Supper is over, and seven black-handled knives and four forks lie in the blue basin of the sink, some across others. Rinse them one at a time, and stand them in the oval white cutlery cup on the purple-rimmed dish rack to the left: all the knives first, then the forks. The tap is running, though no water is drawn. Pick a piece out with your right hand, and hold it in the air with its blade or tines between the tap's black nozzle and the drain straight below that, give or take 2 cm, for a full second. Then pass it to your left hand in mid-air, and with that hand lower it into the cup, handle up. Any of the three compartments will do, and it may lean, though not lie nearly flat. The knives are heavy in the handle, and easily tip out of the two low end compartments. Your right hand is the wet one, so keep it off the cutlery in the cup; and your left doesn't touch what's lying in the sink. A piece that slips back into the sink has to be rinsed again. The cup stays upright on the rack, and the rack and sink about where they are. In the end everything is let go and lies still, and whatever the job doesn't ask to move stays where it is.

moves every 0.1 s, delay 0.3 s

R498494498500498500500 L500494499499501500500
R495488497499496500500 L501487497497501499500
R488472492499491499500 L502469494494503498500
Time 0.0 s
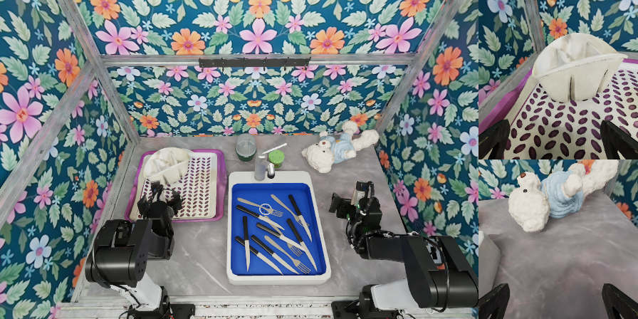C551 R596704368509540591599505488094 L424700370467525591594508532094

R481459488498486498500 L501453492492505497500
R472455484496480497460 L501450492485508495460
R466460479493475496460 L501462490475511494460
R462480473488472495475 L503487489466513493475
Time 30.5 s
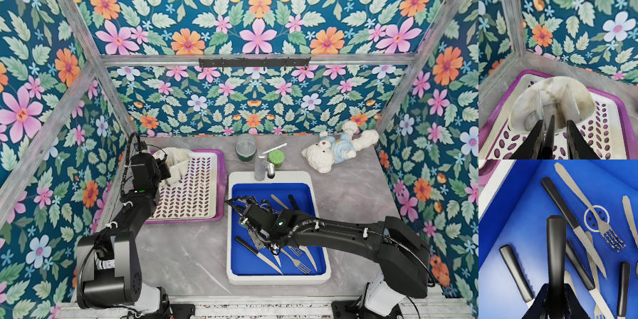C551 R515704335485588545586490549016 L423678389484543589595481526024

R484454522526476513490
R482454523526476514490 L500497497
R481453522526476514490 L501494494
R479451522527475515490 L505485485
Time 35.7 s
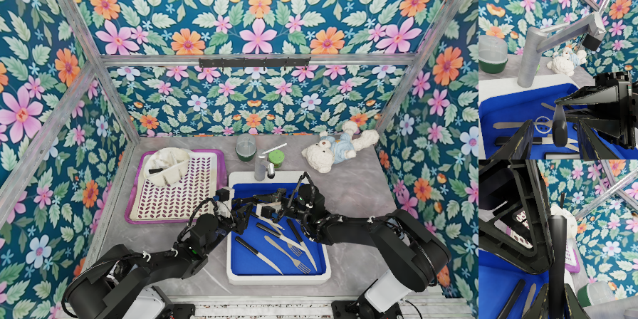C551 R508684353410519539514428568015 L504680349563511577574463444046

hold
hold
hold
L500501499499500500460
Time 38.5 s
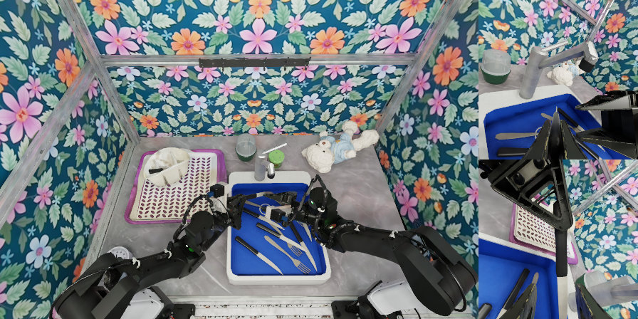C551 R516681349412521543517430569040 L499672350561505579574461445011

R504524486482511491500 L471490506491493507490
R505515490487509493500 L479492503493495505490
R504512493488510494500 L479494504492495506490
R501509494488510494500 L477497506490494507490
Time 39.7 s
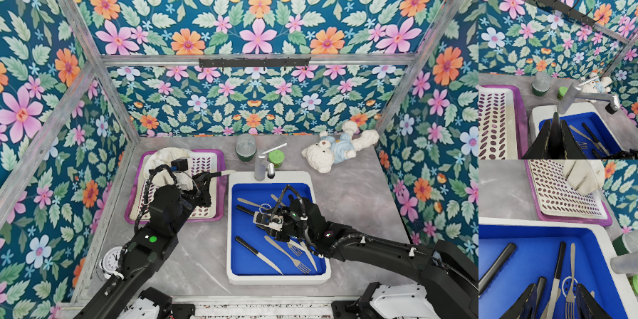C551 R515693339432555547524455586040 L474649355539515591588465468011

R500513490486510492500 L467489514491487506490
R500510491489508494500 L475492510493490504490
R502512491489509494500 L473493510493490504490
R502513490488510493500 L471497512491489505490
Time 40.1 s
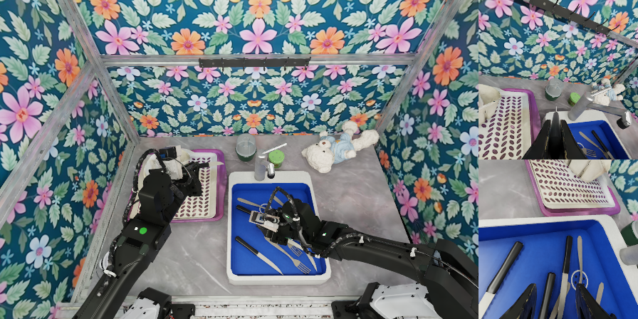C551 R514694337438563547529463588040 L466641359529520594592467479011

R500513489486511492500 L464492516491487506490
R500509491489509494500 L473495511493490504490
R502510491489509494500 L472499512494490504490
R503512489488510493500 L469503514493489505490
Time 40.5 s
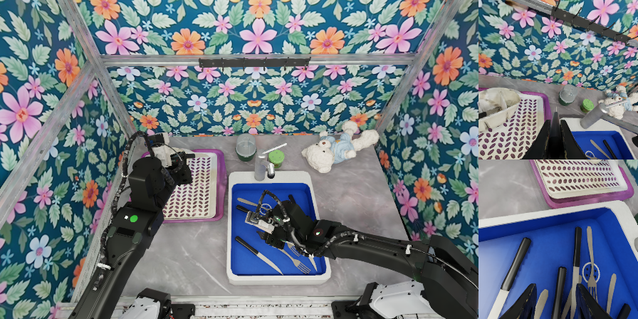C551 R513697334445571544533471590040 L457635363516525595595470491011

R501513488486510492500 L461500520492487505490
R501510490489508493500 L471500515494490504490
R503510489489509493500 L472506515495491504490
R503512487488509492500 L470514517495492504490
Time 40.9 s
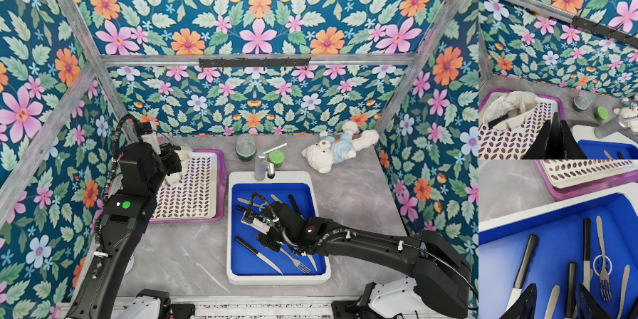C551 R512699332452578540539478589040 L447631368504529596596473504011

R501512486487510492500 L465516522494491504490
R502510489489508493500 L473513519496493503490
R504510489490508493500 L480510516498495502490
R505510488490508493500 L484507513500496501490
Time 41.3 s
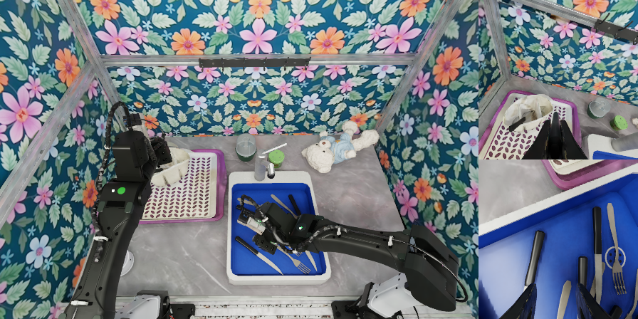C551 R510702329461586534546487588040 L436633374491535593596478517011

R503510488490507493500 L483506514501496501490
R503509488490506493500 L485506514501496501490
R503508490491505494500 L487505513501497501490
R503506491493504495500 L490503510
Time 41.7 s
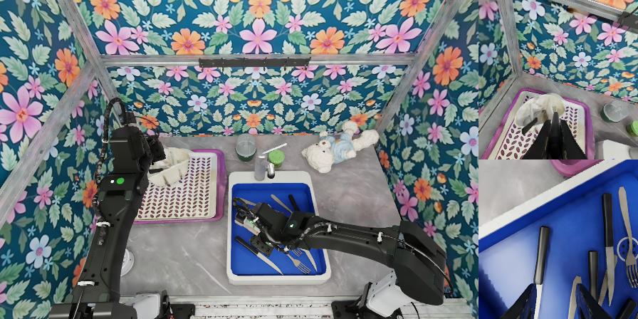C551 R510704328466589529551491585040 L431637377487538592596481522011

R503507489492504495500 L491502509
R502508487491505494500 L492502509502498501490
R501508486490505494500 L492503509
R501508487491505494500 L492504509
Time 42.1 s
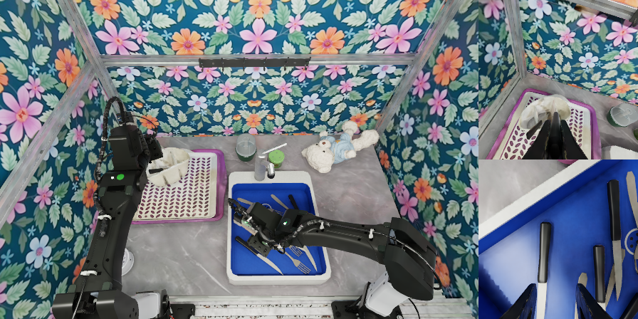C551 R510706327472593526556494582040 L427639380484538591595482525011

R503507487491504495500 L493504507
R504506488492504495500 L496504506
R504505490493502496500 L498504505
R504504491495501496500 L498504505
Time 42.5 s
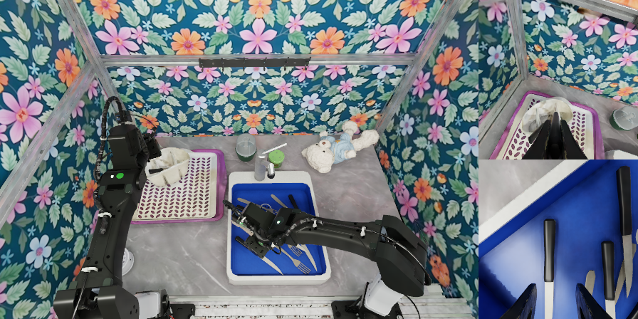C551 R509707325476595521560498580040 L425639381482537591595482526011

R503503492496500497500 L498505505
R503503493497500497500 L498505504
R503502494497499497500 L498505504
R503503494497499497500 L499504502
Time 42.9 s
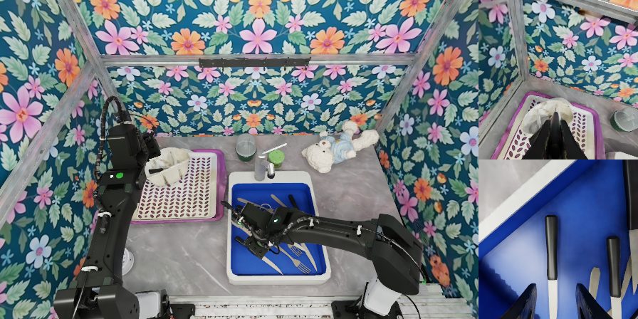C551 R509708324478596518562499578040 L425638381482537591595482526011

R502502494498499498500 L500504501
R502502496 L501504500
R501501497 L500503500
hold
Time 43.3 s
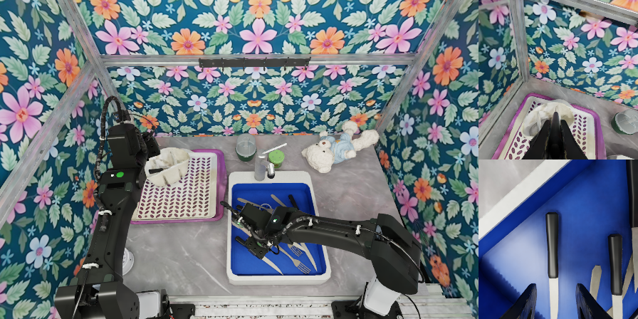C551 R509708323480596517562500578040 L425639382482536591595482526011

hold
hold
R501503500 L500506501499499500490
R500505500 L500513502498500500490
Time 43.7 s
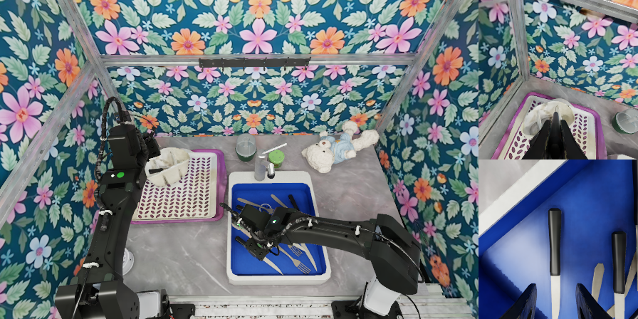C551 R510708322480597516562500579040 L425640382482537591595482526011

R500509500 L499527504496500499490
R500514500 L499538505495501499490
R500515500 L498534505496500499490
R501518499 L499533506498501499490
R499519499 L499531508499501499490
R499519499 L499530508
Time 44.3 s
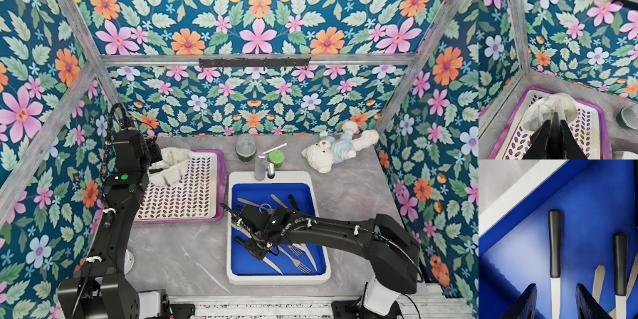C551 R509710322480597516562500579040 L424649383482542589595483527011

R499519500 L499530510499501499490
R499516500 L500525510
R499514501 L500519510
R500512501 L500513508502501500490
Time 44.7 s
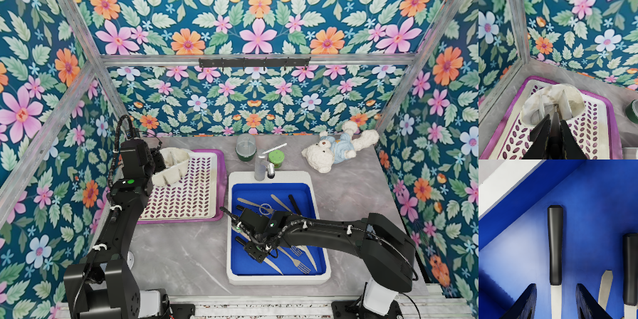C551 R509715322481597515562500579040 L423664384483547587595483528011

R500511500 L500509508
R501510500 L500506508
R501509500 L500507507
R502508500 L500507506
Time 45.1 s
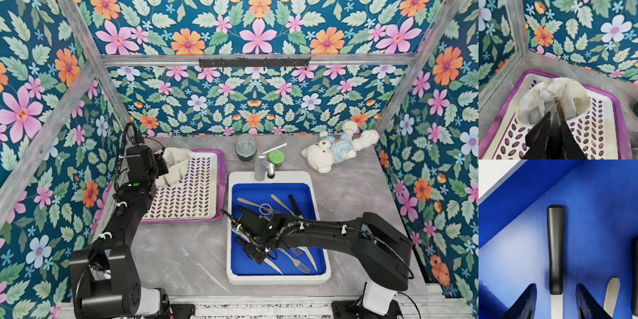C551 R509717322480597516562500579040 L423670386484548586595483527011

R502508499 L501507505
R503508499 L501505504500500500490
R503509499 L501506504
R503509499 L501507504
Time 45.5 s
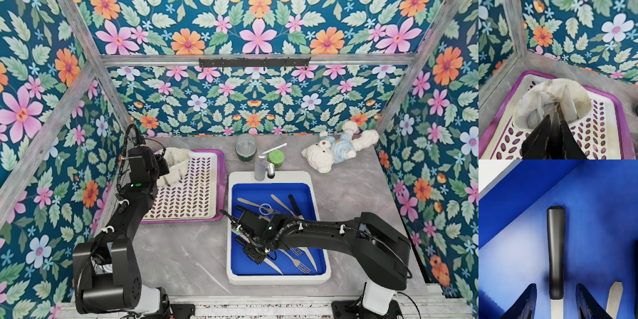C551 R509718322480597516562500579040 L423673388484547587595483527011

R502508499 L501506503
R502507499 L501504502
R502506499 L501503501
R502506499 L501502500
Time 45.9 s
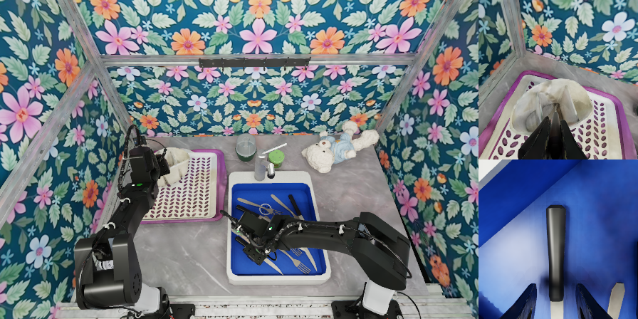C551 R509719322480597516562500579040 L423675390484546587595482526011

R503506499 L501502500
R502505499 L501502500
R501503500 L501502500
R501502500 L501502500
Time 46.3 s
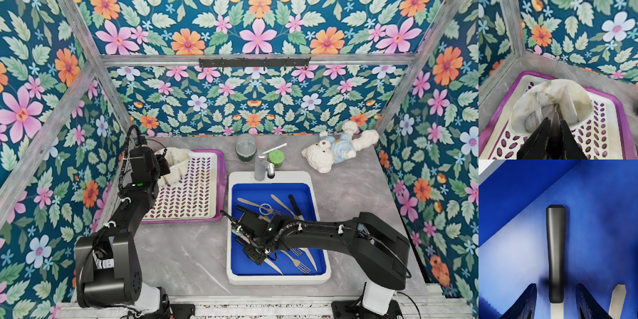C551 R509720322480597516562500579040 L423675390484546587595482526010

R501502500
R501502500
R501502500
R501502500
R501502500
R501502500
R501502500
R501502500
R501502500
R501502500
R501502500
R501502500500499499460 L500501499500500500515
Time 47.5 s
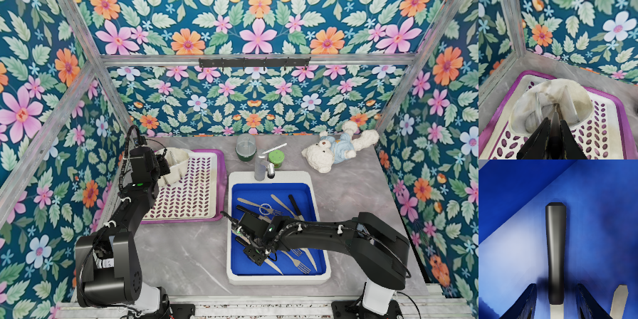C551 R509720322480597516562500579040 L423675390484546587595482527010

R501502500500499499460 L500501499500500500515
R503503499499499498483 L500501499500500500513
R504502499499499498485
R504502499499500498485 L502499501
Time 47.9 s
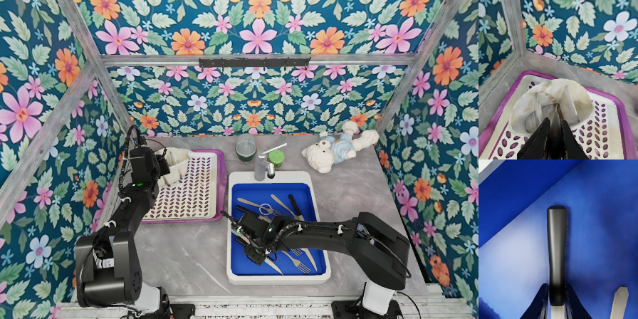C551 R508720322479596516562500579016 L423675390483546587595483527018

R504502499499500498485 L502499501
R504498499 L502499501
R505493499 L502499500
R507480500500499499490 L502499501
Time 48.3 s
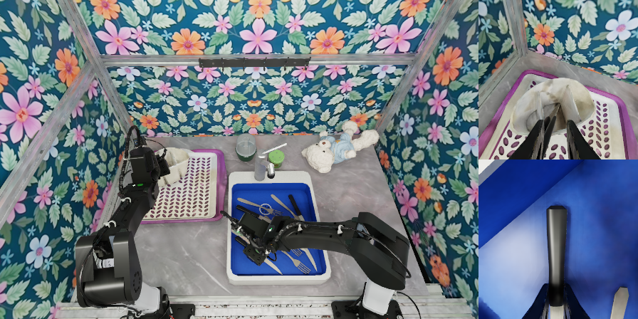C551 R508720322479596516562500579015 L423676390483547587595483528024

R509466501 L502499500
R515453505505496502490 L502499500
R515442510511492507490
R508445514512493510490 L501498501
R509453517516490512490 L501498501
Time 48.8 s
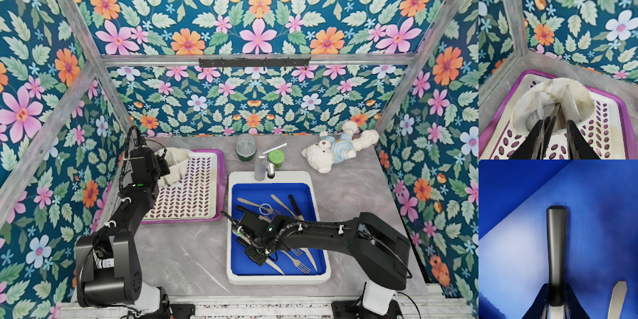C551 R512718321484598514560499580015 L423676390483547587595483528025

R510462520518487512490 L501498501
R512465523522485513490 L501498501
R506459528525484517490
R497456531527483519490 L500495498
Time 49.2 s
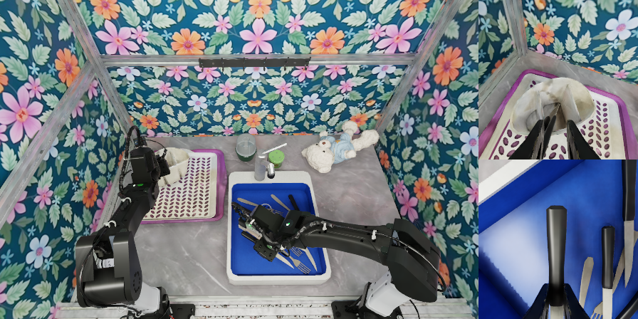C551 R517708323475595521553495585015 L423676390483547587595483528024

R492457532528482520490 L500491495
R487458532529481520490 L505483486501501499500
R484458531529481520490 L509474477501502499500
R480457530528482520490 L518473468502505498500
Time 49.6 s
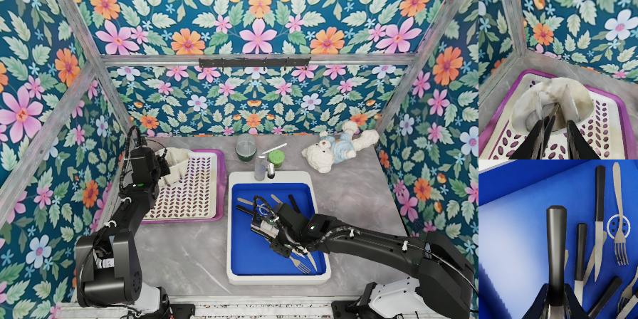C551 R524704328465588531543486589015 L423676390483547587595483528025

R478455529528483520490 L525479463503508497500
R478455526526485519490 L527493465501509496500
R478455524525486518490 L529500466500510495500
R478454524524487518490 L531501468500511495500
